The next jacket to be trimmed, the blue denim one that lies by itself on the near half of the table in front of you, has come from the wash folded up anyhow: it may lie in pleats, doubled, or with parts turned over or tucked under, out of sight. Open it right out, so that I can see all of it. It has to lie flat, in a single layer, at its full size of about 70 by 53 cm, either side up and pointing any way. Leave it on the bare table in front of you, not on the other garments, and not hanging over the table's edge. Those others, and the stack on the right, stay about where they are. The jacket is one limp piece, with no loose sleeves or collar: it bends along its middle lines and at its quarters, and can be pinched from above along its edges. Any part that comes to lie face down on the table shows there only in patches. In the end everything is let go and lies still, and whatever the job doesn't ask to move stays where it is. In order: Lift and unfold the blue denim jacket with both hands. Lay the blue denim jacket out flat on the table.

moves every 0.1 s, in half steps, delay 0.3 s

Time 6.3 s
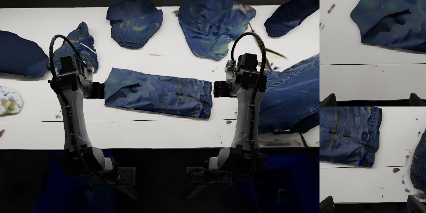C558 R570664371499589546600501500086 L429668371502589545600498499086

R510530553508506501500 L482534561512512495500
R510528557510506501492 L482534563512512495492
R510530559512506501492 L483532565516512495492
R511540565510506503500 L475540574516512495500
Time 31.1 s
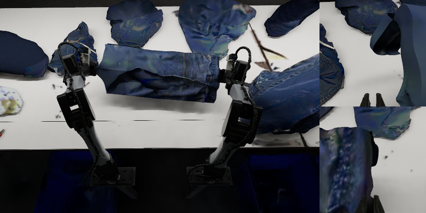C558 R582689423491550586599517501009 L410692443528540587596494472010

R515444509563502489500 L472456502560494500500
R515448507561502490500 L468472500558492498500
R513464507545502491500 L468498502540492497500
R513486509528504492500 L470524502522492498500
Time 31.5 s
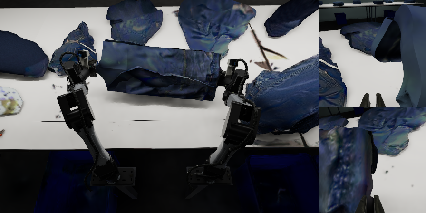C558 R583688422491528596599515505009 L410686443530515594595501470010

R515498509514504495500 L472532502508490499500
R515506509506506496500 L472536502502490500500
R515516507502506496500 L472548504496490498500
R515522507498506496500 L470554506494490498500
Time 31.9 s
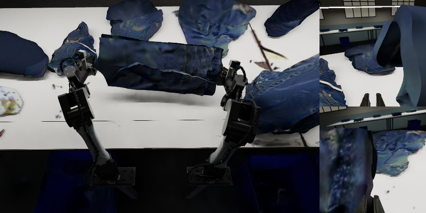C558 R582681422490506599599512509009 L410679443530494595595507470010

R515524507498506496500 L472558506492490499500
R515526507496506496500 L472558506492490499500
R515528507496506496500 L470560506490490499500
R515528507496506496500 L470560506490490499500
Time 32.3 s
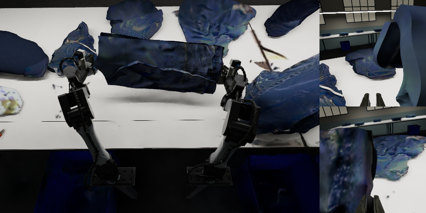C558 R582679422490503599599511509009 L410676443530490595595508471010

R515528507496506496500 L472560506490490499500
R515522517502506496500 L471558514496490498500
R516518525508506495500 L471554522500490496500
R515508543518508493500 L471548538508490495500
R516494557526510492500 L470540552516490493500
R517476567535512489500 L470526562524488492500
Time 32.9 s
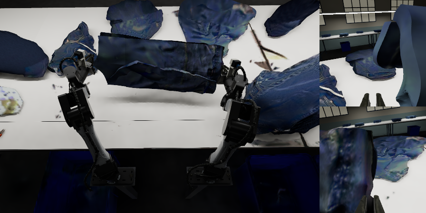C558 R582679422490502600599511509009 L410676443530490595595508471010

R519462569539514489500 L472518562528486492500
R520468549531516492500 L475518546520484493500
R521474543528516494500 L475522542518484493500
R521482541526516496500 L477526540516486493500
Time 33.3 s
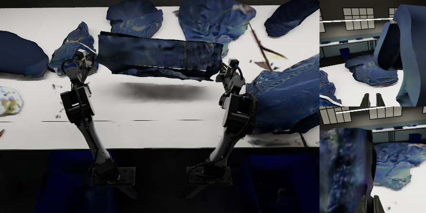C558 R582680429488492599599508512009 L409677449532480593595510470010

R521490547524514498500 L475532546516486493500
R521504537514514499500 L475548538507486491500
R520510531510514499500 L474556536503486492500
R518510529510514499500 L474556534501486492500
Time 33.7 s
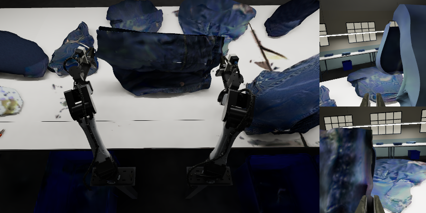C558 R582673435488477596599503513009 L409672454531467589595513472010

R519510535510514501500 L472552536504484494500
R521514535510516501500 L474556536502484494500
R521516535508516501500 L474558536502486494500
R520516533508514501500 L475562538501486492500
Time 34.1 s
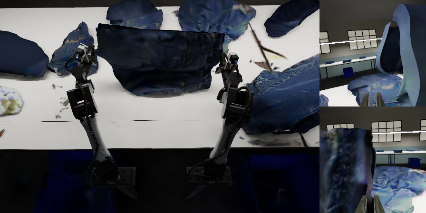C558 R582671437488469594599502514009 L409670457530460587595514473010

R520518529504514502500 L474566534497486492500
R520522523500514502500 L474570528491486493500
R519526519498516502500 L474572524487486493500
R519526519498514502500 L474572524487488493500
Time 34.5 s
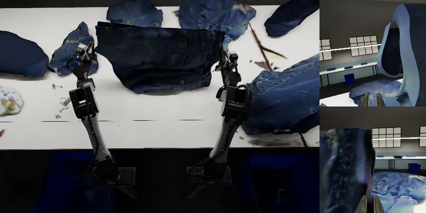C558 R582670440487463592599501514009 L409668459530454584596516475010

R519528519496514502500 L474572524487488493500
R520528521496514502500 L474572524487488493500
R520530521496514502500 L474572524487488493500
R520530521496514502500 L474574524485488493500
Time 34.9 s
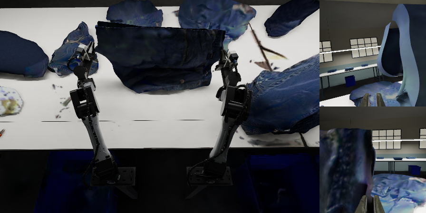C558 R582669440487462592599500514009 L409668459529452583596516475010

R520530521496514502500 L474574526485488493500
R520536523488514503500 L474582528479488493500
R520544527482516505500 L474590530471488492500
R520560531468516506500 L476606536457488493500
R521572535456516507500 L477620542445488494500
R523576536449516510500 L479618542437488494500
R522570532447518510500 L483604537438490496500
R522566529447518510500 L482598533438490496500
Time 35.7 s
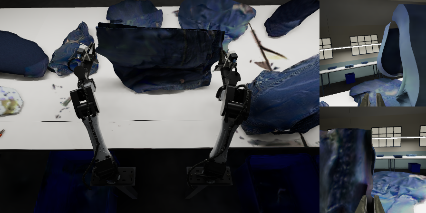C558 R582672442488467594599501513009 L409673460529457586596514475010

R522568529447518510500 L482602531438490496500
R522568529444518508500 L484610529436490497500
R522568527442518506500 L486612525434490497500
R524564522442520506500 L487602521434490497500
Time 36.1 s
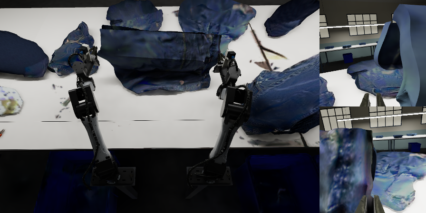C558 R582680445489488599599507512009 L409681464529478593596509473010

R523558516442520506500 L489586517438492498500
R523550512442520506500 L491568513440492502500
R521546509442520506500 L491562509440492502500
R520554501440520504500 L492570501436490503500
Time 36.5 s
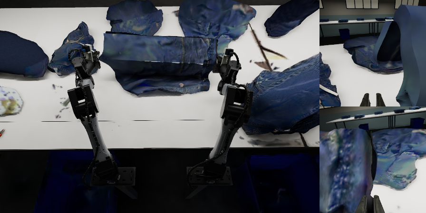C558 R582688448489513599599512510009 L409694467528505596596500472010

R518562495438520504500 L491582493434490505500
R516570469442518502500 L494596466438490504500
R514580447446516502500 L494612444440490502500
R512590421454514501500 L498624420448492502500
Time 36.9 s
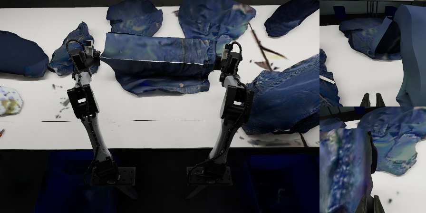C558 R583690451490534594599516505009 L409695469529525592596495471010

R511580405462514501500 L501604404460494501500
R512570415470514502500 L504584416470494500500
R512564419476512502500 L508582421476496500500
R510564419478510502500 L511582423478496500500
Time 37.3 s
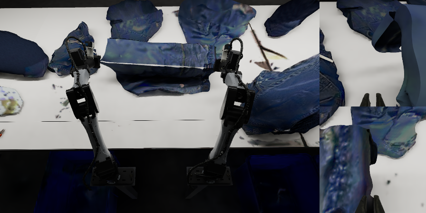C558 R582695445491550586599516501010 L409701461526543586596492474010

R507562429480510501500 L511580429478496498500
R505556429482508501500 L513574427478496498500
R501548428486508501500 L513562425482498497500
R499538436488506501500 L511548433486498499500
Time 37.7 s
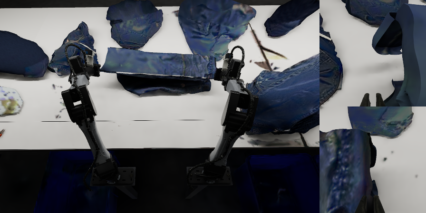C558 R583700432493557582599517497010 L410706448525549583597492476010

R495546432486506503500 L513546433488498499500
R495562426480506505500 L517556429486500499500
R493564432480506507500 L515560435484500497500
R492582440472504508500 L518580443476500496500
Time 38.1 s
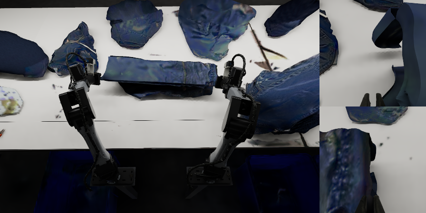C558 R584703421494558581599515496010 L410712437524554581597490477010

R491600453467504510500 L519600453470502496500
R490612479461504511500 L518616477464500495500
R488618499457504513500 L516622495460500495500
R489620511455504513500 L514628505455500493500
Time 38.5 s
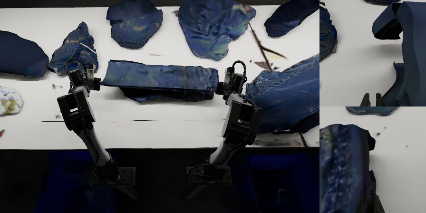C558 R584706414496560580599514495010 L411714430523555580597491477010

R487602515459504511500 L513624511458498495500
R485576515467506508500 L513606509464498497500
R485560515472506506500 L513586511470498498500
R487556511474506506500 L515574511474498498500
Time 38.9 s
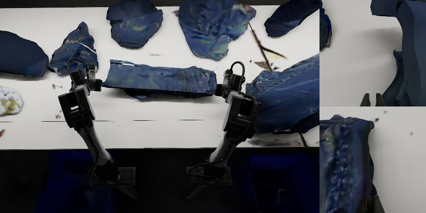C558 R585716416493568573599516494010 L411721431525561575597489477010

R488560507474506506500 L515576507474498498500
R488562505474506504500 L514580503474498496500
R486562505474506504500 L514582501474498496500
R486560505474506504500 L514582501474498496500
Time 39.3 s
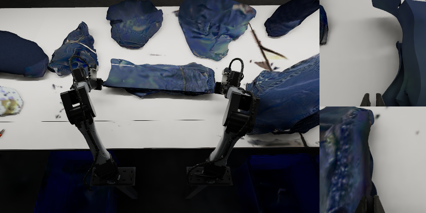C558 R585718420492571570598517494010 L411724434525565572597488477010

R486556503476506504500 L514580499474498498500
R488554497478506504500 L514576495476498498500
R487552491480506503500 L515574491478498498500
R487552489480506503500 L515574487478498498500
